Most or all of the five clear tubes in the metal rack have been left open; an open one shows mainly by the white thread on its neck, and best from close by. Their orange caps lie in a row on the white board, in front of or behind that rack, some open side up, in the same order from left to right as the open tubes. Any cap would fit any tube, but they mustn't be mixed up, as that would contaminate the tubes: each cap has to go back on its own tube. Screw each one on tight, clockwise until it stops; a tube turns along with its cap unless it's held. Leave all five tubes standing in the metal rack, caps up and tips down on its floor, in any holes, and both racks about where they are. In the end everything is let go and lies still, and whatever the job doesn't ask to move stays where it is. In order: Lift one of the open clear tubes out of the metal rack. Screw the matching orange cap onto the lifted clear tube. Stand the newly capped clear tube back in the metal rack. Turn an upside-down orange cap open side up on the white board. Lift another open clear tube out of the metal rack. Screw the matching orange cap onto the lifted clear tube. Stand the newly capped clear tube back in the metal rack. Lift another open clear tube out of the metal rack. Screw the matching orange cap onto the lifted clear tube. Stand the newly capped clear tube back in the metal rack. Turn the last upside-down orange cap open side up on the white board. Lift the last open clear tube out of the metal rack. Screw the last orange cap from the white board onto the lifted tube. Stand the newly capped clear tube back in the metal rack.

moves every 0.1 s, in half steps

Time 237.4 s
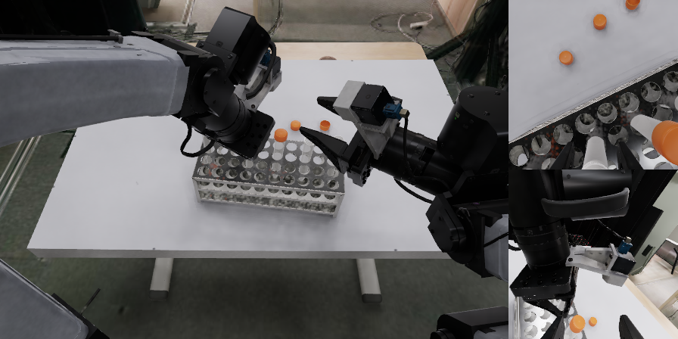C554 R517586333419507558551460576045 L499615345527588540583500444037

L499512498
L498512496499500498493
L498512496500500500493
L498510496500500500486
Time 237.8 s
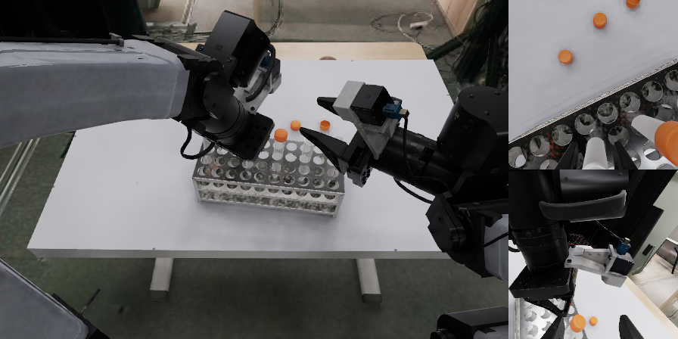C554 R517586333419508558551461576045 L499616345527588540583500444028

L500504500500500500486
L502502499501500497486
L502500499499500498489
L499500498500500500491
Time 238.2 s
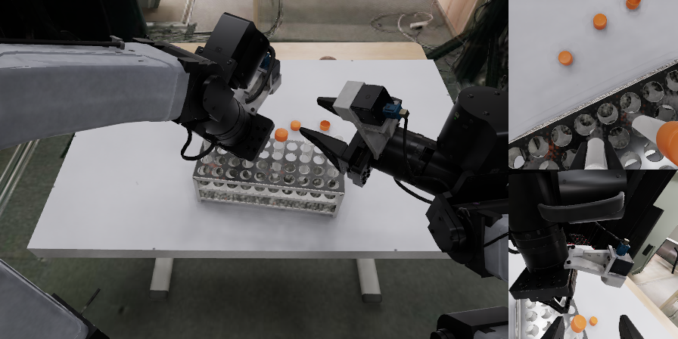C554 R517586333419508558551461576045 L499616345527587541583500444015

L499500498500500500491
L499500498500500500495
L499502498498500501495
L496486495498500501495
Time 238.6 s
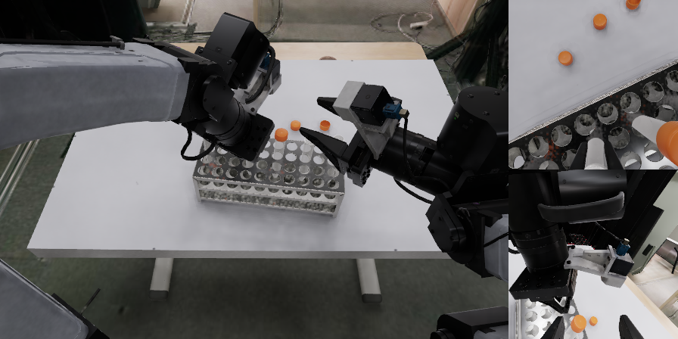C554 R517586333419508558551461576045 L499616345527587541583500444015

L495470494496500502490
L496452495
L497436497
L500424500
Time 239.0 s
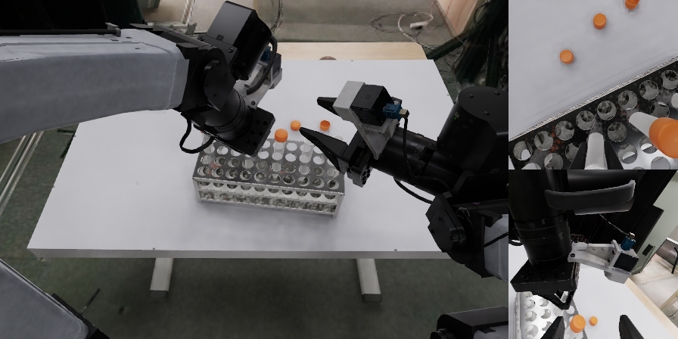C554 R517586333419508558551461576045 L499613345526589539583500444015

L499422498
L499414498
L499408498
L503398501503502497490
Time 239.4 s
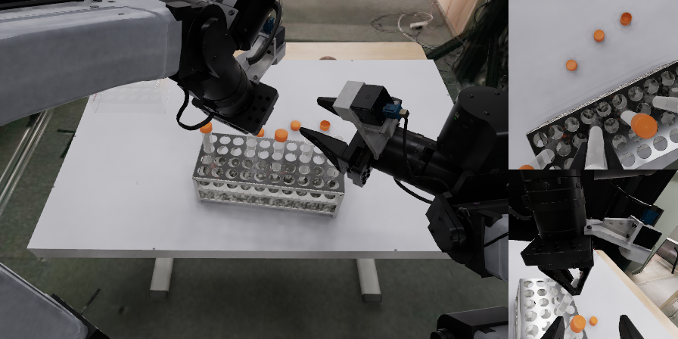C554 R517586333419508558551461576045 L500604346526588539583500444015

L507392501506502493490
L494392492512502482490
L479394483517504470490
L484404468522504460490
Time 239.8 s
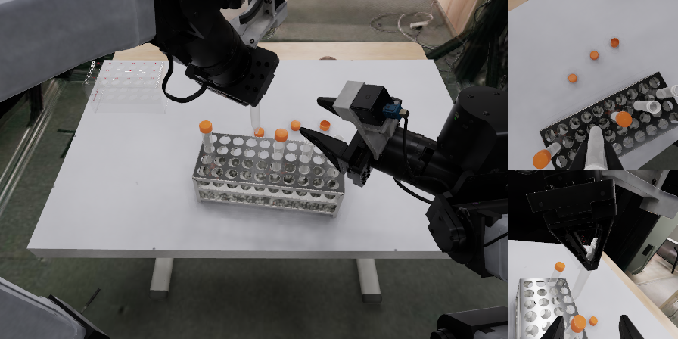C554 R517586333419508558551461576045 L500588345534583544582496443015

L494414468524504456490
L527438466524510456490
L544454472523510459490
L542464481519508465490
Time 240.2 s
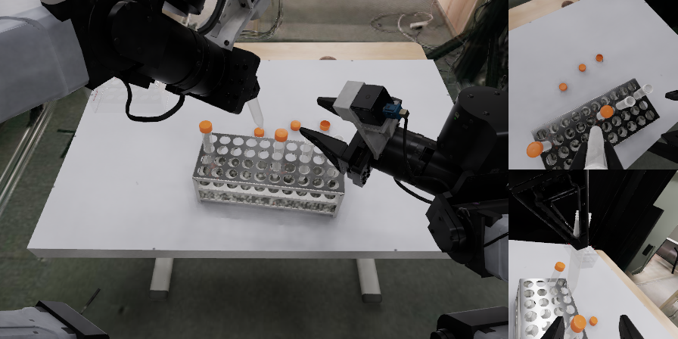C554 R517586333419508558551461576045 L500582339548572550579488440015

L544464487518506468490
L543462494517504470490
L540464496516504473490
L533464496515504476490
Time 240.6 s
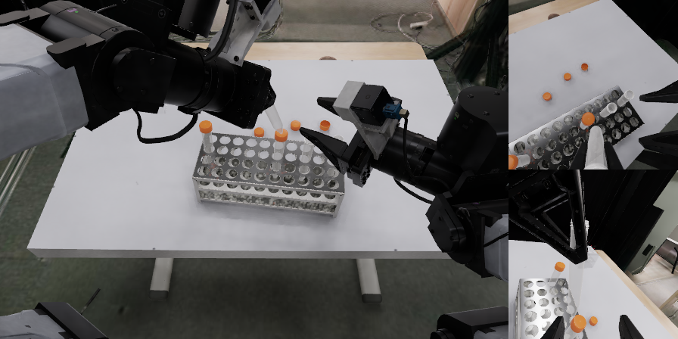C554 R517586333419508558551461576045 L505583337556565552577484438015

L530462498514502478490
L527464497513502481490
L527464497513502481490
L523468497513502481490
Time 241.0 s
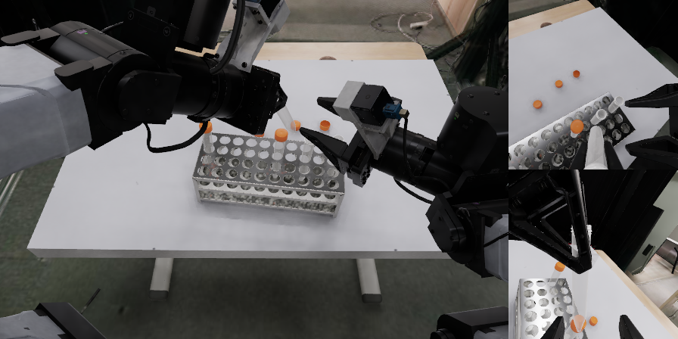C554 R517586333419508558551461576045 L509582335561560553574481436015

L519468498512500484490
L513466501511500486490
L509464505510500487490
L504466505509498490490
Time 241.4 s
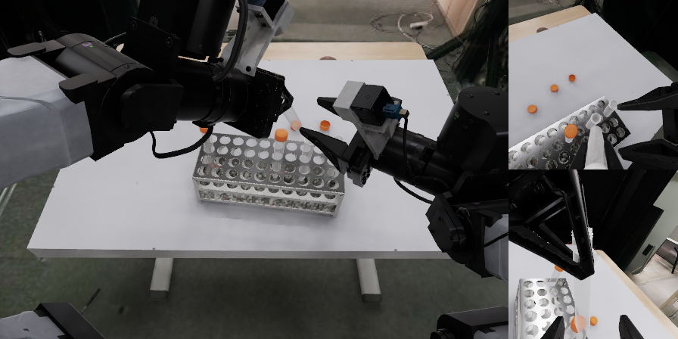C554 R517586333419508558551461576045 L510582335563557553573481435015

L503470503507498490490
L502472504507498490490
L502476504506500493490
L501484502
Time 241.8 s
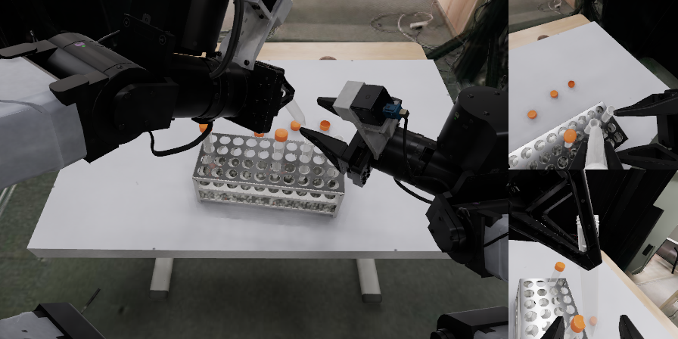C554 R517586333419508558551461576045 L511579335564554555573480435015

L501494502
L502496499
hold
hold
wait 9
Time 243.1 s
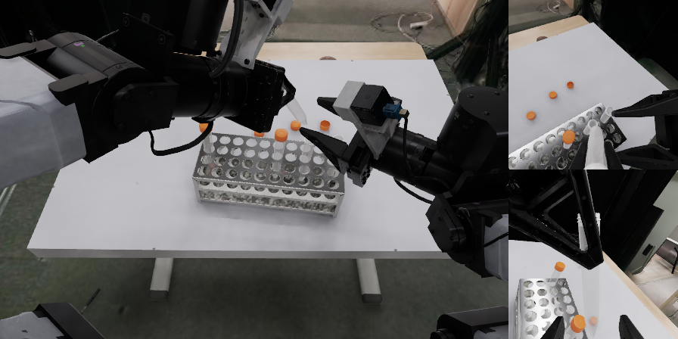C554 R517586333419508558551461576045 L511578335565553555573480434015

hold
hold
hold
R488500508
R478500514
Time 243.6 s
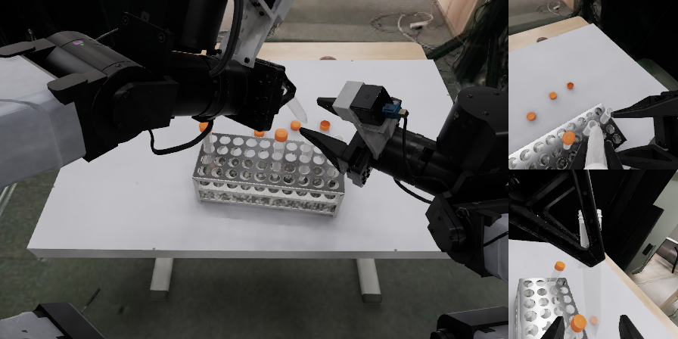C554 R517587333419508558551461577045 L511578335565553555573480434015

R473498518
R479488516
R482474519509500500500
R482468519510500502500
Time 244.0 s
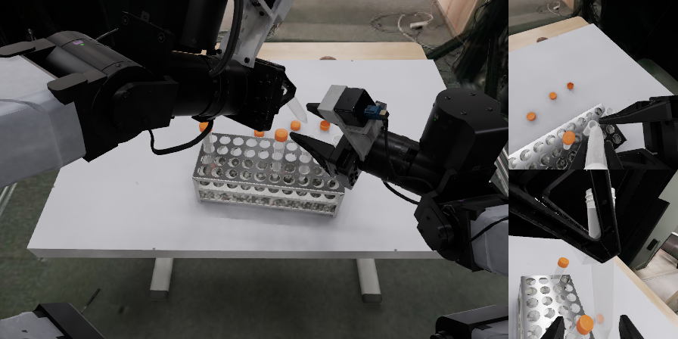C554 R515590334419511558551463578045 L511578335565553555573480434015

R480470520510500502500
R479474518510500502500
R479474518508500503500
R479472518508500503500
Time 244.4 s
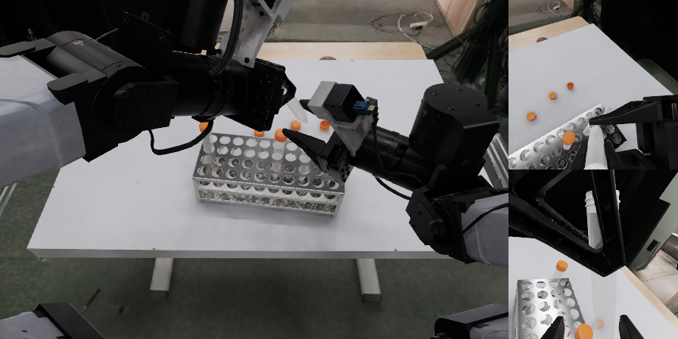C554 R512590336419511558550462578045 L511578335565553555573480434015

R485470515508500503500
R490472511508500503500
R493474510508500503493
R492476508508500503493
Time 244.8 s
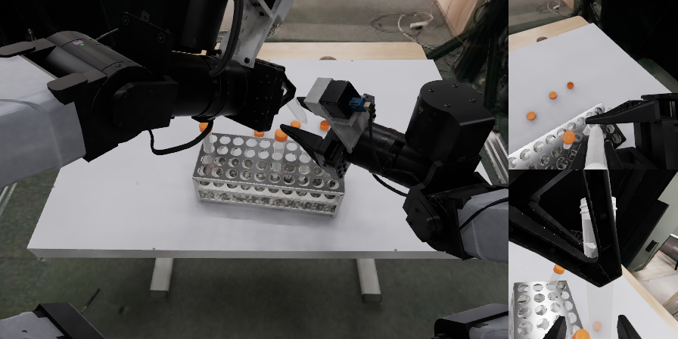C554 R511589337419511558551461577040 L511578335565553555573480434015

R492476506506498504486
R492476506505498502486
R494480505505498502486
R495486502503500501486
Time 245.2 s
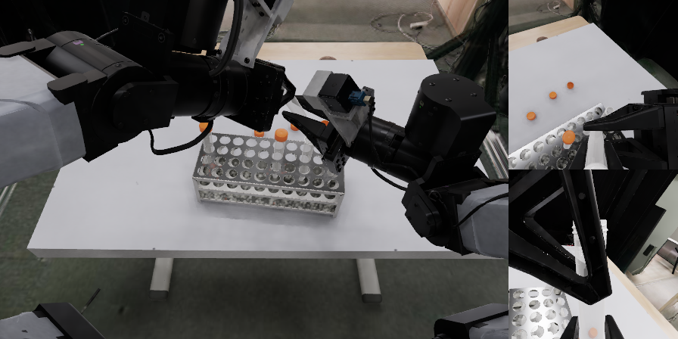C554 R510586338419508558551460576019 L511578335565553555573480434015

R497496499501500502487
R500500500498500501490
R500500500498500501491
R500500500498500501495
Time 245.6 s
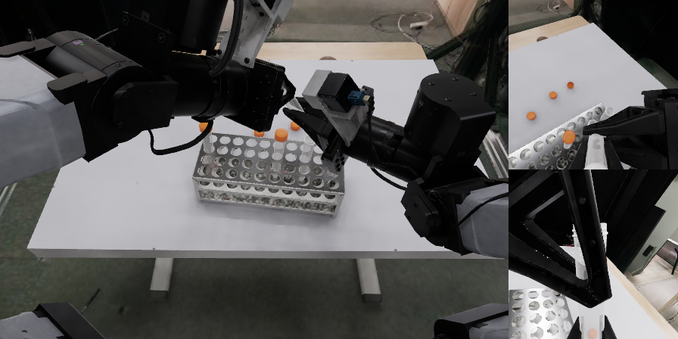C554 R510586338419508558551459576014 L511578335565553555573480434015

R500500500498500501495
R500500500498500501495
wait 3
L501500502500500500523
L501500502500500500523
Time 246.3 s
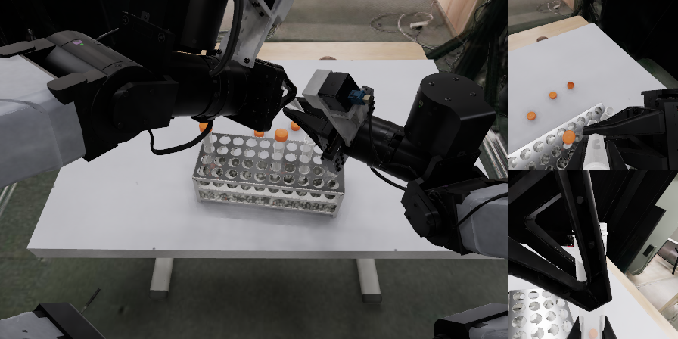C554 R510586338419508558551460576014 L511578335565553555573480434027

L500500500500500500517
hold
hold
hold
L478516486498498501500
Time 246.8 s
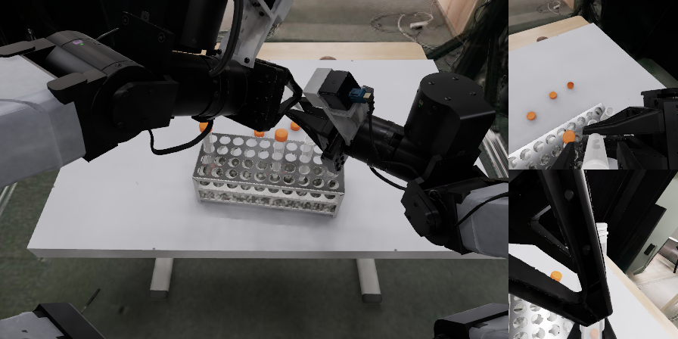C554 R510586338419508558551461577014 L511578335565553555573480434036

L458530470494496501500
L451540463492496501500
L454552494483490505500
L463564530473486508500
